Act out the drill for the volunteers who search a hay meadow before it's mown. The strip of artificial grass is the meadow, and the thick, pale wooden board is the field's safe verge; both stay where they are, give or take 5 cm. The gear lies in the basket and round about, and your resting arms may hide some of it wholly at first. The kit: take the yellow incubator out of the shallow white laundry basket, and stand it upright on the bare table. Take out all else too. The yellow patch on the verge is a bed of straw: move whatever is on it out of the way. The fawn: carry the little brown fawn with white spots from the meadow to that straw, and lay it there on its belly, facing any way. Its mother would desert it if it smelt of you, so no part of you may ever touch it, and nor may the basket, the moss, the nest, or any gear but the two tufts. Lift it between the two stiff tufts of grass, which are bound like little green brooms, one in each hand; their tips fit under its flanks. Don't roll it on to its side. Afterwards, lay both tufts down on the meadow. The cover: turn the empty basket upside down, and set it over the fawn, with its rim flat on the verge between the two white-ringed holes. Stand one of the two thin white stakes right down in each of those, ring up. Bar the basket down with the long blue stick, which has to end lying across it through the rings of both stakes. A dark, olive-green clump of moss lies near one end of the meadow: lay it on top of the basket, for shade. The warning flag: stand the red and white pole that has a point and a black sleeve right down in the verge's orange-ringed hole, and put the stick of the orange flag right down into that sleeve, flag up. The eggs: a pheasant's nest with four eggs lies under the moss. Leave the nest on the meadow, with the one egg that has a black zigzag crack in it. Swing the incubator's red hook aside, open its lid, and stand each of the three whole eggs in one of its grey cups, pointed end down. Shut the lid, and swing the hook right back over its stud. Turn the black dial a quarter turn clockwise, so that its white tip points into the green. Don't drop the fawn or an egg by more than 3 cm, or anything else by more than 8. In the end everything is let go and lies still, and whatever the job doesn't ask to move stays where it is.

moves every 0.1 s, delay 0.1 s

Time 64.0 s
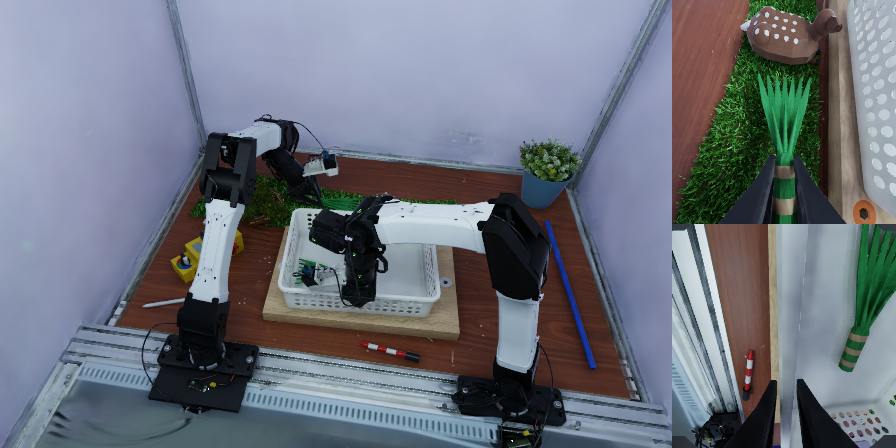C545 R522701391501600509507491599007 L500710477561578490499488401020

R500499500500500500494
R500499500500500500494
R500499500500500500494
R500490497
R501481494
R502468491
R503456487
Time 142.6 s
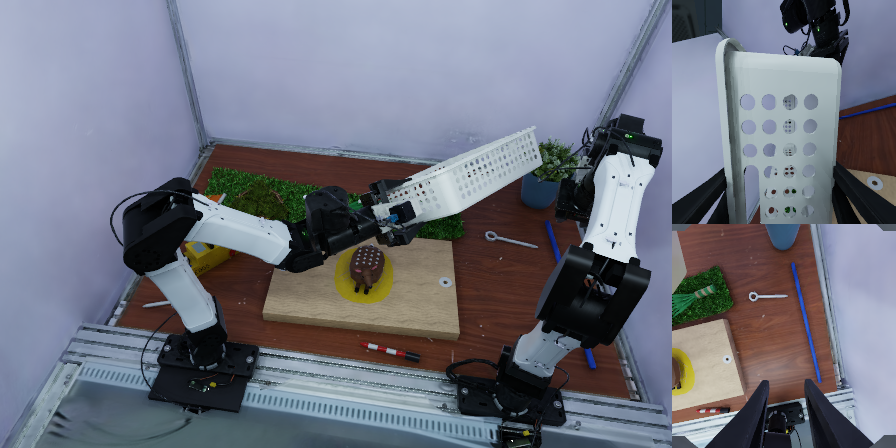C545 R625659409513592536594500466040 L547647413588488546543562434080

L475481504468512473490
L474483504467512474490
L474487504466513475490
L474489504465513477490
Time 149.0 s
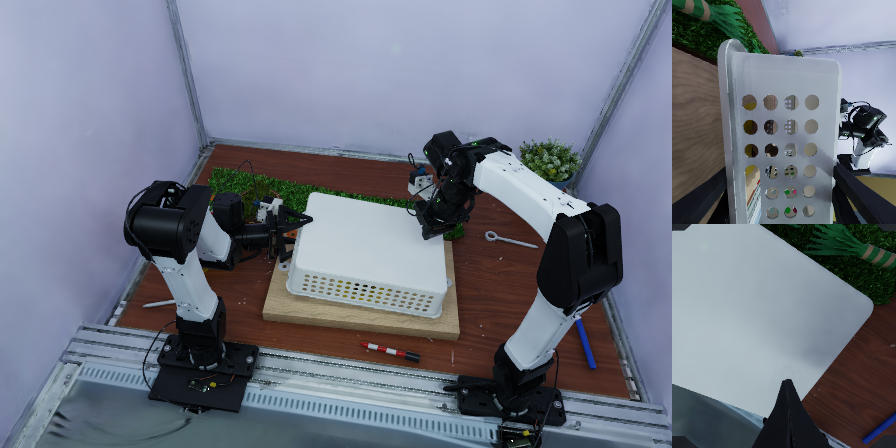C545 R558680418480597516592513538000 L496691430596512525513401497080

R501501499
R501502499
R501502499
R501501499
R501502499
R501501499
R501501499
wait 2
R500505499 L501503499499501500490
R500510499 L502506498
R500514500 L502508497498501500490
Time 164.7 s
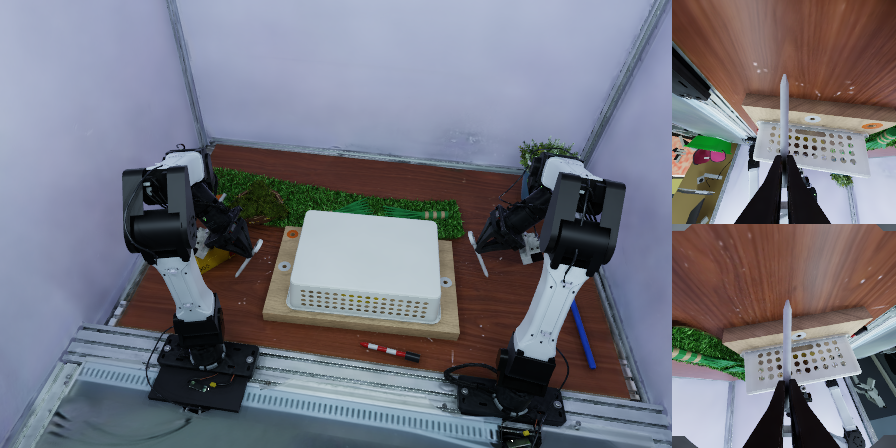C545 R587694419432573498486484402008 L467694418564575483513511598007

R458480484522500538494 L545480525505495456494
R469487493520501529494 L534490523506495465494
R483491504518502519494 L522496515505496476494
R491494507515502512494 L515499510504497484494
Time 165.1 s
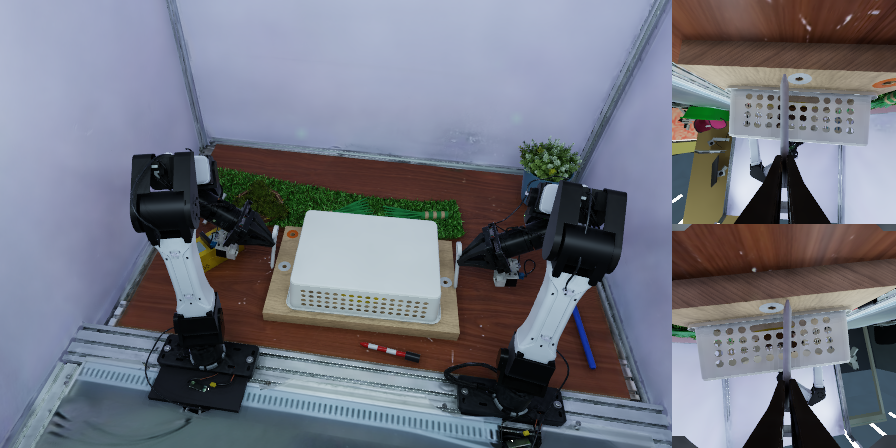C545 R576694412413549504490490401008 L477693424585551486513505599007

R495496508512502507494 L510500506503497489494
R496500506509502505494 L508501504502498492494
R497499505506502505494 L507499502500498493494
R498499504506501503494 L506497502500498494494
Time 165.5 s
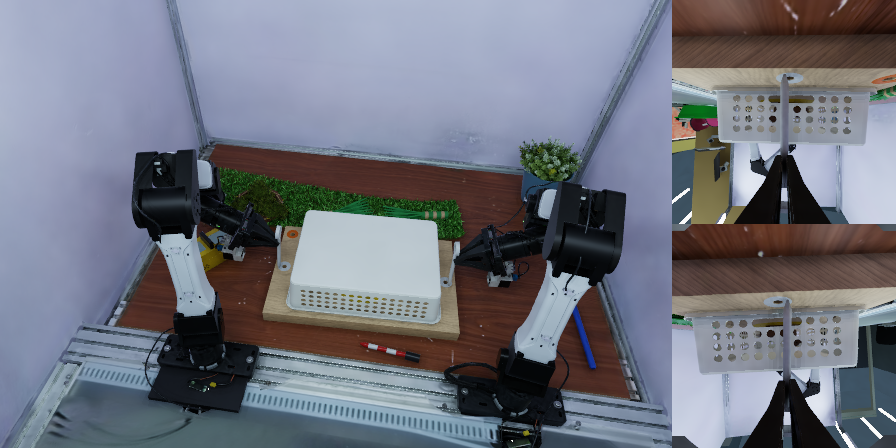C545 R576694413411545508489495401008 L478694425587547489512501599007

R498499504505501503494 L505497501500498494494
R498499503505501503494 L505497501499499495494
R498499503505501503494 L505497501499499495494
R498499503505501502494 L505497501499499495494
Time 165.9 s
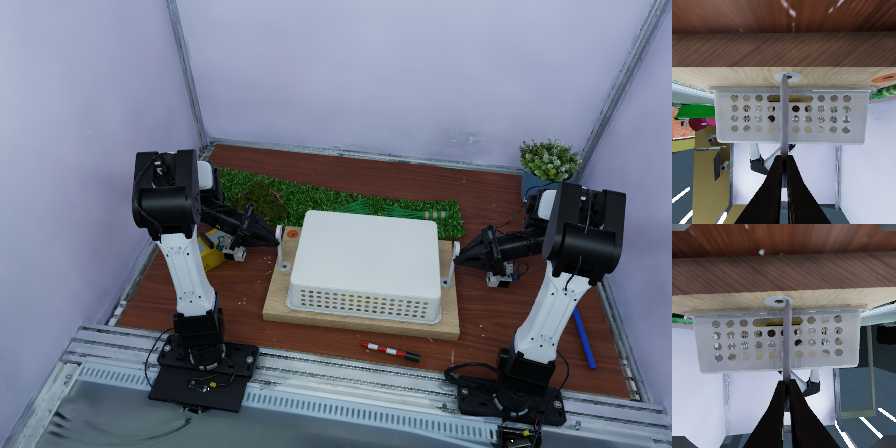C545 R576694413411545508489496401008 L478694425588546489512501599007

R499500503504501502494 L504497501499499496494
R499500502503500501494 L503498500499499497494
L502498500
L502498499
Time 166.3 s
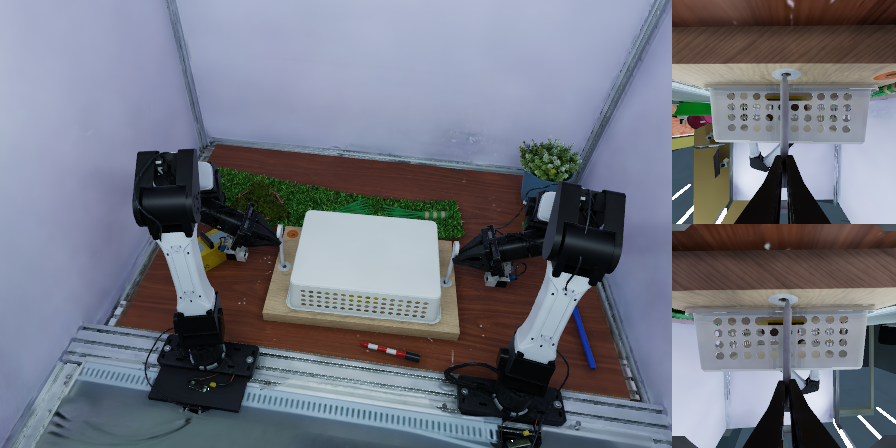C545 R575694414410543511488500401008 L479694426589544490511501599007

L501499500
R499498498
R499498498
R499498498
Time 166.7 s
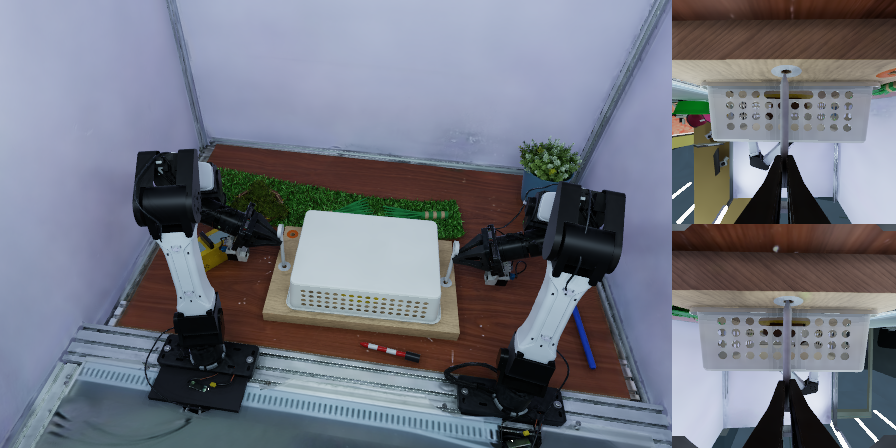C545 R575694415410543511488501401008 L479693426590543490511501599007

R499500498
R498502498 L501501501
R498504498 L501503501
R498506498 L501505501
R499504500 L500506501
R499503501 L500506500
R499503501 L500504500
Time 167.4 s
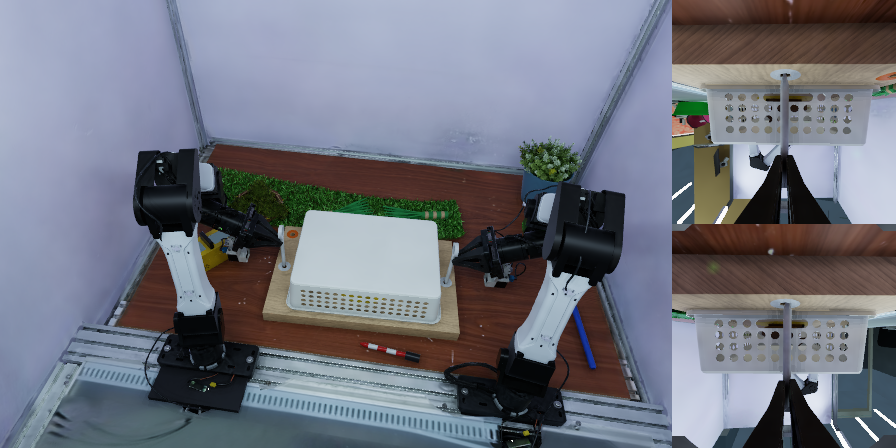C545 R575695414410543511488500401008 L480695426590543489511501599007

R499503501 L500503500
R499502501
hold
hold
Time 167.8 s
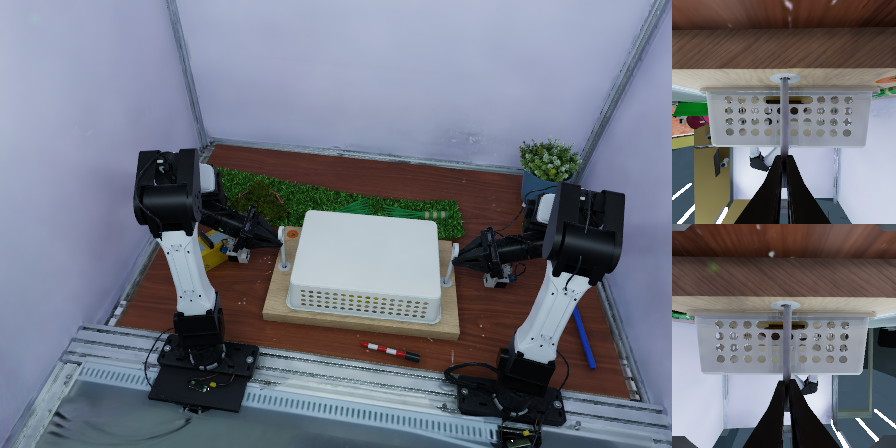C545 R575695414410543511488500401008 L480695426590543490511500599007

hold
hold
hold
hold
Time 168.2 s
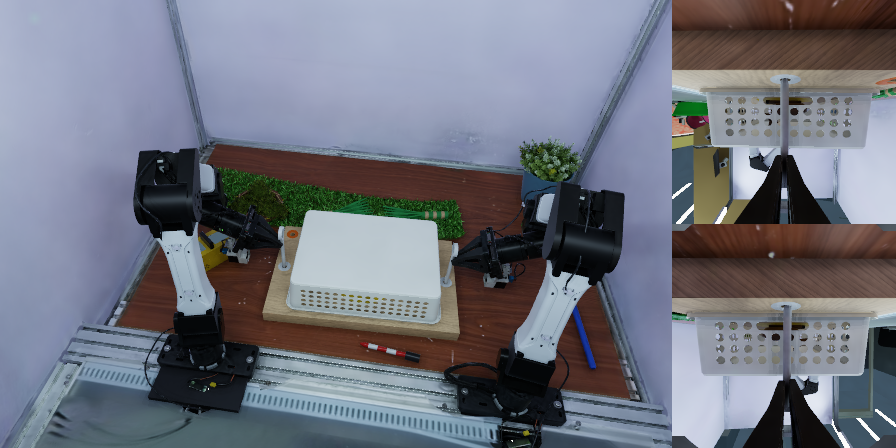C545 R575696414410543511488500401008 L480695426590543490511501599007

hold
R500504500 L500504500
R500508500 L500507500
R500510500 L500510500
R500511499 L500510500
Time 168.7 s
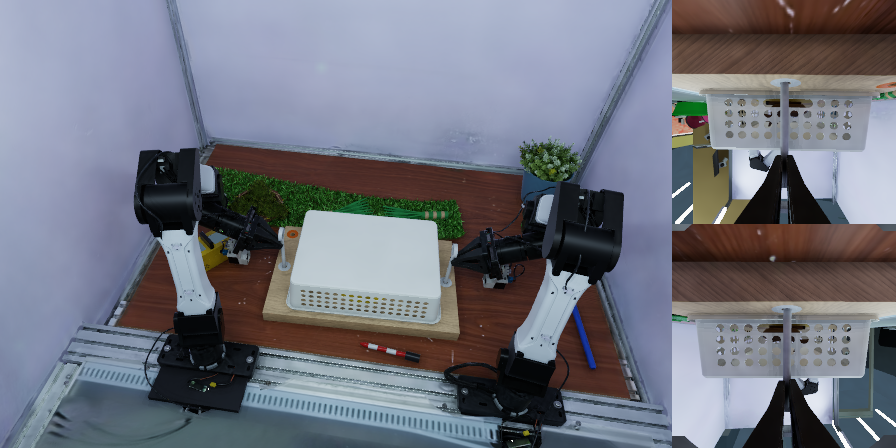C545 R575697415410543511488500401008 L480697426590543490511501599007

R500510499 L500509500
R500509499 L500509500
R500509500 L500509500
R500508499 L500508500
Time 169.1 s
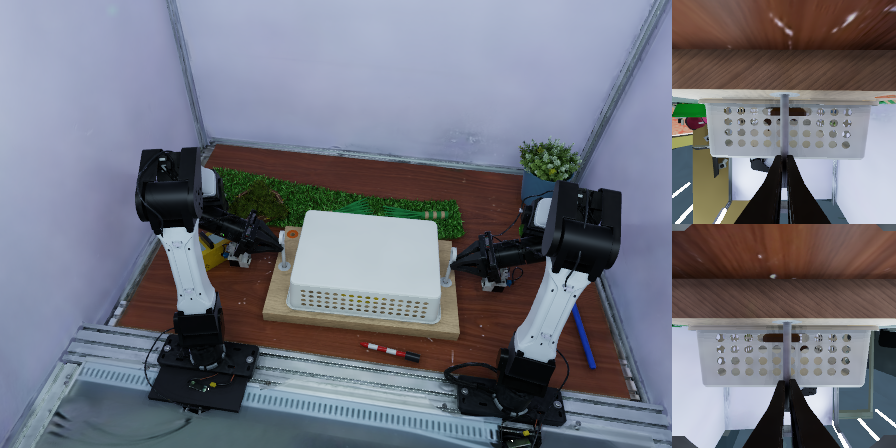C545 R575700415410543511488500401008 L480700426590543490511501599007

R500505499 L500505500
R500503499 L500502500
R500503499
R500503499
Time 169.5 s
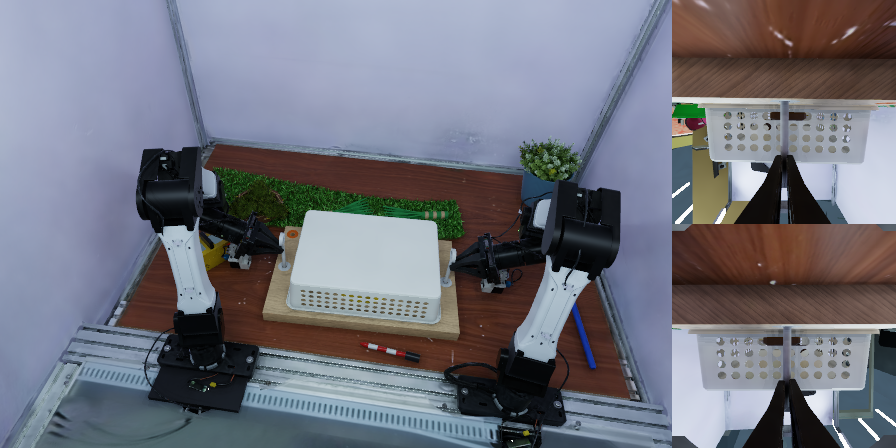C545 R575701415410542511488500401008 L480701426590543490511501599007

R500503499
R500503499
R500503499
R500503499
R500503499
R500503499
R500503499
R500503499
R500503499
R500503499500500499524 L500501499501500500540
R500503499500500499524 L500501499501500500540
R501502500500499498518 L499501499500500500535
R502498503 L499499501500500500509
